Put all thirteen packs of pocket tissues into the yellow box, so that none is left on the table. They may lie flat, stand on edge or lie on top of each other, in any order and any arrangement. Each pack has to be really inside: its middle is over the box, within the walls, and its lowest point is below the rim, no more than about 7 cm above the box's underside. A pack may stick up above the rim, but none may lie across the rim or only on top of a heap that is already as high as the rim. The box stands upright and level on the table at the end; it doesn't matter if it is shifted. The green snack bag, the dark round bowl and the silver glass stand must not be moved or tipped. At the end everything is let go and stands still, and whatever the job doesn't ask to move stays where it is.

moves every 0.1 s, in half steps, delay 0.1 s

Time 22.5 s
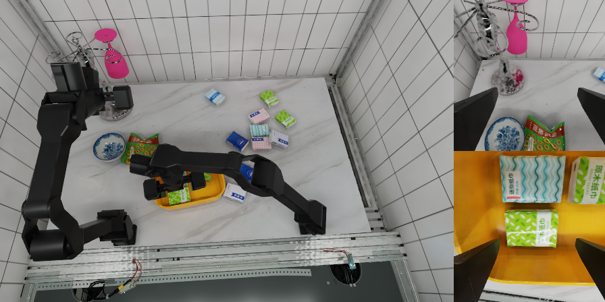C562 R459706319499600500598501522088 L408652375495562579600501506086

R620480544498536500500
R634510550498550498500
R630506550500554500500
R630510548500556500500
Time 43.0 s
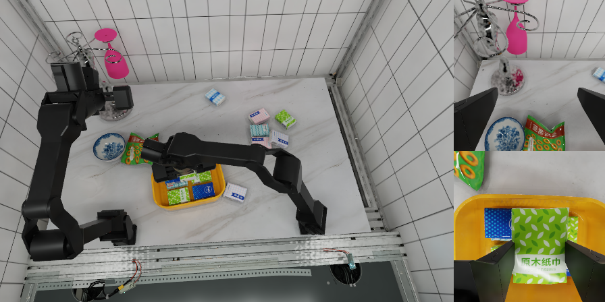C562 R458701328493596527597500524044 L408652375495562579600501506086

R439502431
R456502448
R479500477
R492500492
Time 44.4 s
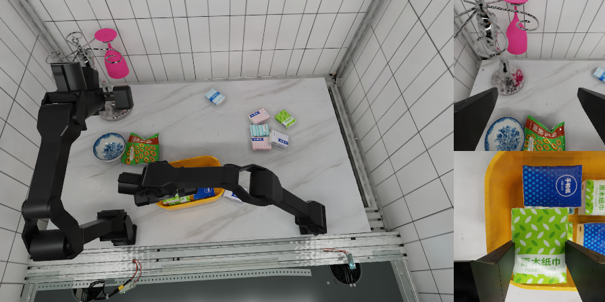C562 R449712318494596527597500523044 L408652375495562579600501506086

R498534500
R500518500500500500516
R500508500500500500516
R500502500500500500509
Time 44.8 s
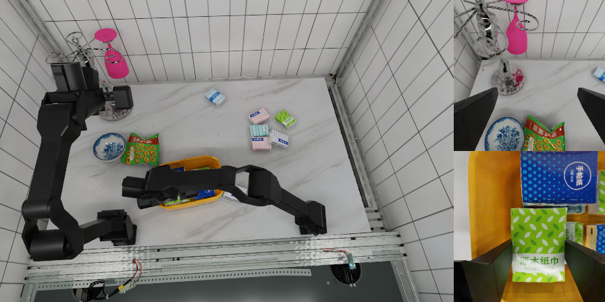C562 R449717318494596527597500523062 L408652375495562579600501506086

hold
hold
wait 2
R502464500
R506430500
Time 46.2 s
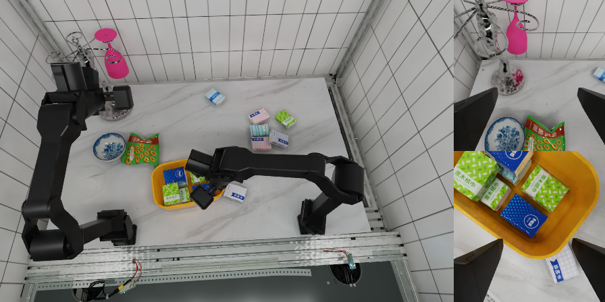C562 R492701321476596516554500584075 L408652375495562579600501506086

R584528506502458500500
R554534503500472498500
R522522499500488500500
R508508500
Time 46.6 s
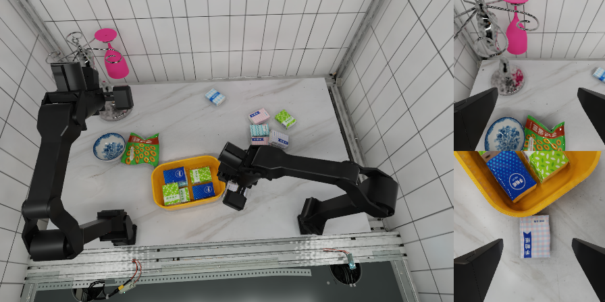C562 R504706322473596511535499594075 L408652375495562579600501506086

hold
hold
hold
R500520500
R500542500500498500500
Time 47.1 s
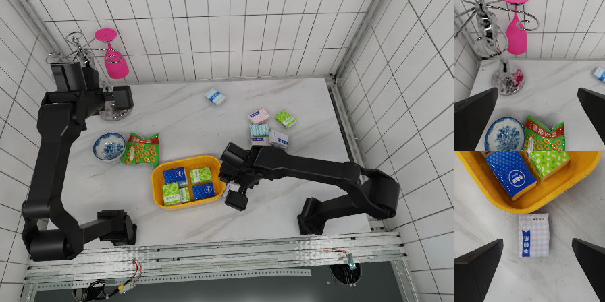C562 R504707322473595511535499594075 L408652375495562579600501506086

R500560498
R500564500500496500500
R500558500
R498548500
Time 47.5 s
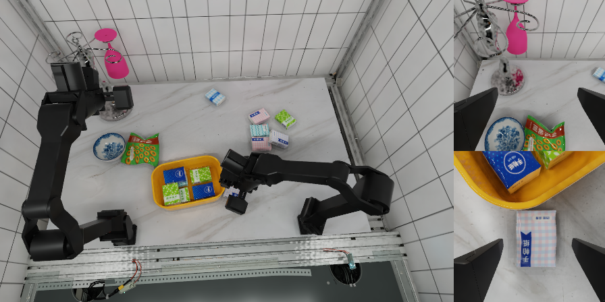C562 R504719322472596511533499594075 L408652375495562579600501506086

R498534500500500498495
R500526500500500498495
R502516500500500500492
R502508500500502500492
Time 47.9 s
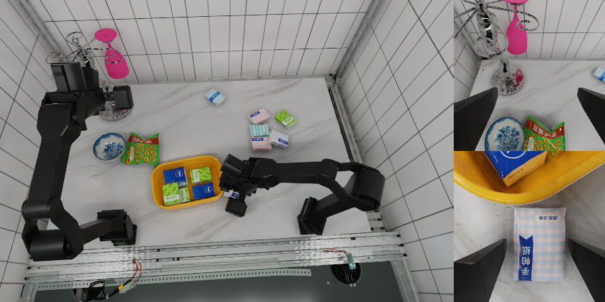C562 R504724321473596510533499595067 L408652375495562579600501506086

R500502500500502500495
R500502500500500500492
R500500502500500500492
R500502500500500500492
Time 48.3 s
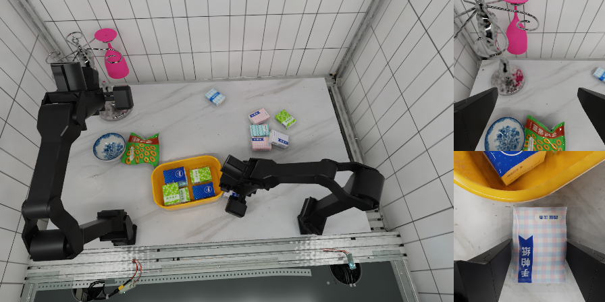C562 R504725322473596510533499594048 L408652375495562579600501506086

R500500500500500500492
R500500500500500500492
R500500502500500500492
R500500500500500500495
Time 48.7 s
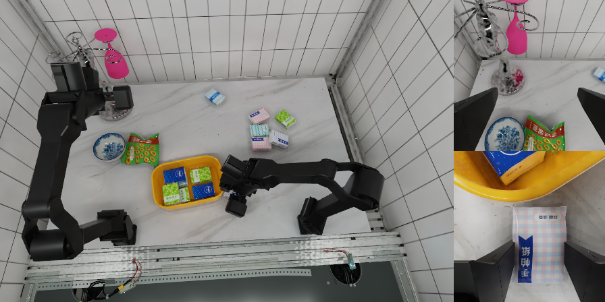C562 R504725322473596510533499594043 L408652375495562579600501506086

R500500500500500500492
R500500500500500500495
R500500500500500500495
R500468498500500500506
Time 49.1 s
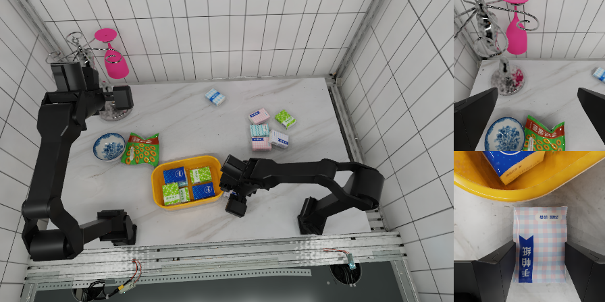C562 R504725322473596510533499594042 L408652375495562579600501506086

R502436500
R500398500500522500500
R500378498498546500500
R454400498498566502500
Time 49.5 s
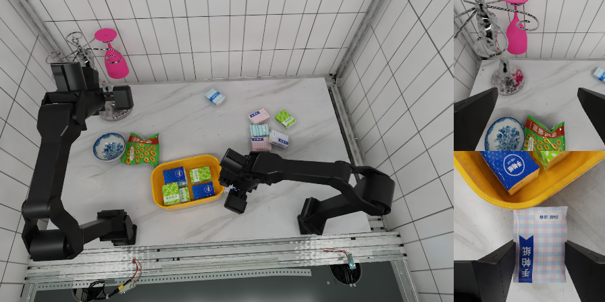C562 R504707321475596514546499589042 L408652375495562579600501506086

R414438500498574504500
R386478499498576502500
R384496501496576502500
R388506501496568502500
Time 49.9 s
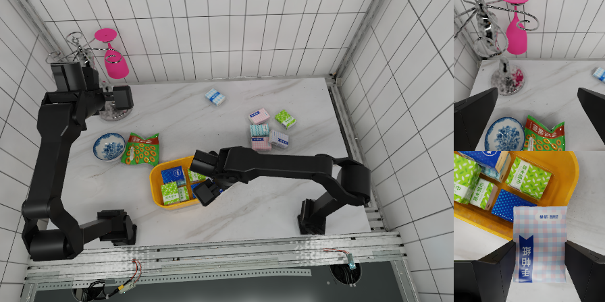C562 R484700321485596524584500554042 L408652375495562579600501506086

R392506499498560502500
R418504498500542500500
R440502499500526500500
R470502501498512500500
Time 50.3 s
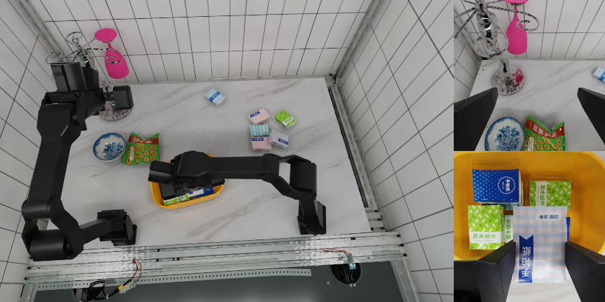C562 R466701321492596527597500525042 L408652375495562579600501506086

R490502502
hold
hold
hold
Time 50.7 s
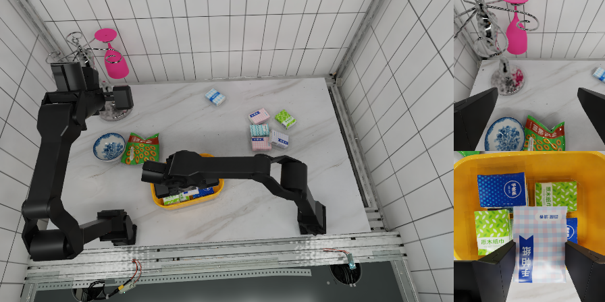C562 R465702321493596527597501523042 L408652375495562579600501506086

hold
R496526504500496500500
R492550508500492500500
R492562508502492500500
R496560504
R498546502
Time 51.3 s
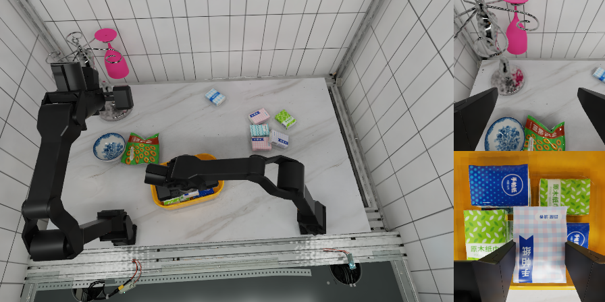C562 R464713322492596527596500527042 L408652375495562579600501506086

R498536500
R498518500500498500516
R500508500500498500516
R500500502500500500509
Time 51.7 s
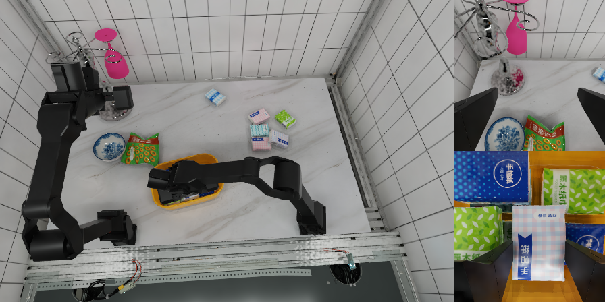C562 R464717322492596527596500528061 L408652375495562579600501506086

hold
hold
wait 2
R504466500
R506430502
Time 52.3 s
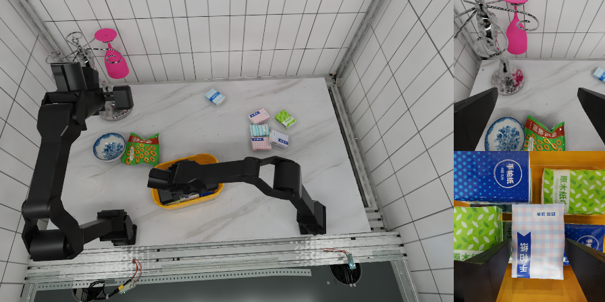C562 R464716322492596527596501528057 L408652375495562579600501506086

R543422526502490500519
R582436552502480500519
R609468569504468502508
R615488573506460502500
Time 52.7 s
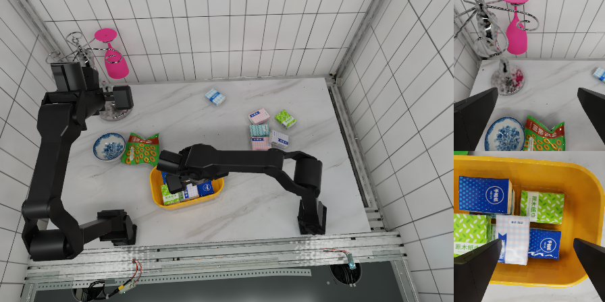C562 R478702331488596527592501539075 L408652375495562579600501506086

R619500576506452502500
R617498576506448502500
R619498576506446502500
R619498574506444502500
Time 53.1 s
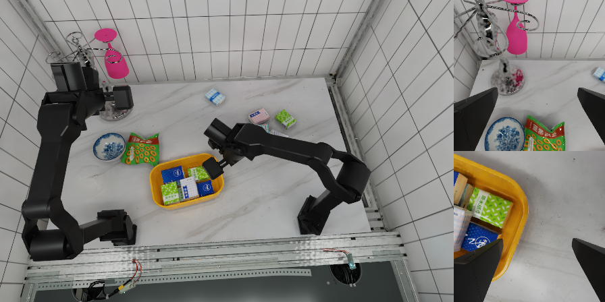C562 R502702346477594523573501568075 L408652375495562579600501506086

R619496574506444502500
R617496574506444502500
R619500576506446500500
R617502576506448500500
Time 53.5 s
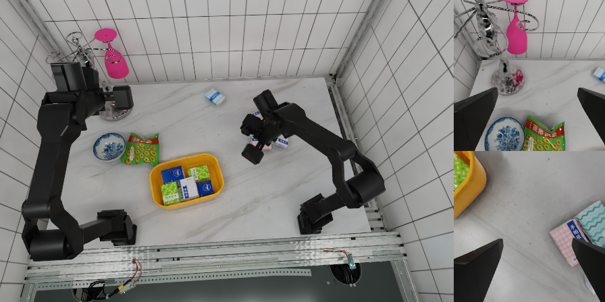C562 R526701362467593515543500590075 L408652375495562579600501506086

R609510569506456500500
R599516563504464500500
R570528543502476500500
R547530530502484500500
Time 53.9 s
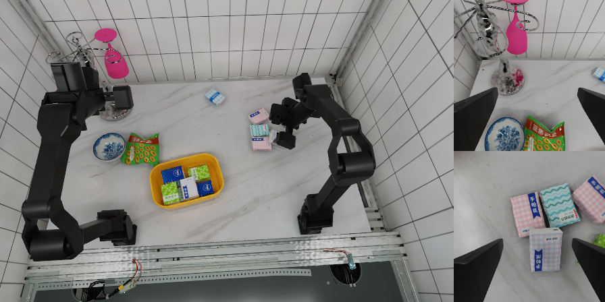C562 R545705374463593508518498598075 L408652375495562579600501506086

R519522513500492500500
R508506506
hold
hold
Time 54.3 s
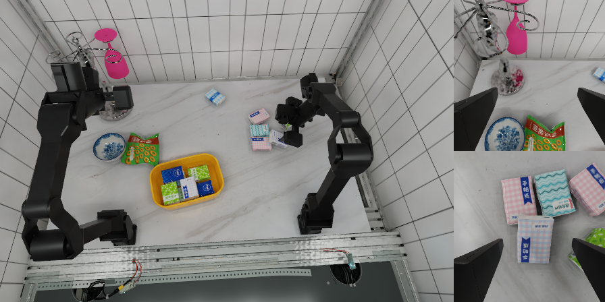C562 R547707376463593507514498599075 L408652375495562579600501506086

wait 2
R500524498500504500500
R500546498
R500556498500504500500
R500554502500504500500
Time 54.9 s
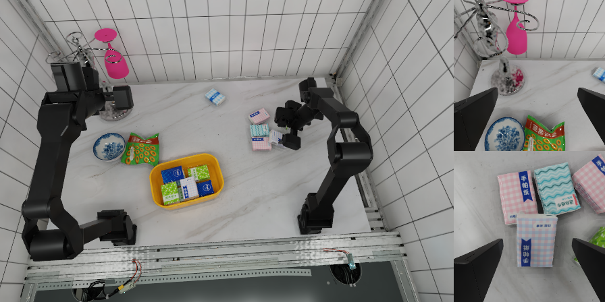C562 R547714375463593508516498599075 L408652375495562579600501506086

R500540500500504500495
R500530500500502500495
R500516502500500500492
R500510500498500500492
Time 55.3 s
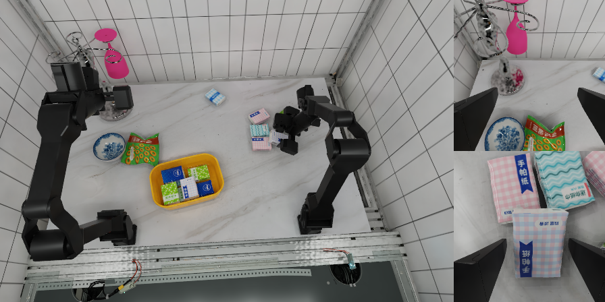C562 R547721375463592509518498598067 L408652375495562579600501506086

R500502500500500500495
R500500502500500500492
R500500500500500500492
R500498500500500500492
